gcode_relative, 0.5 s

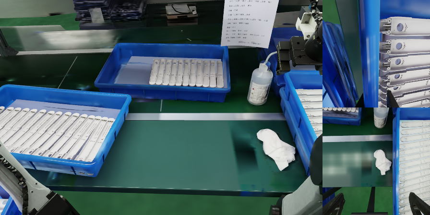R 275 -294 354, 48 0 -88, -1 -100 0, 93. L 233 650 111, 19 14 -97, 98 -12 17, 27. Camera -247 -25 701, 75 8 -66, 6 -100 -6

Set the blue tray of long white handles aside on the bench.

T2 G91 G1 X1.4 Y101.0 Z11.2 A8.3 B-0.3 C4.0 S0.0
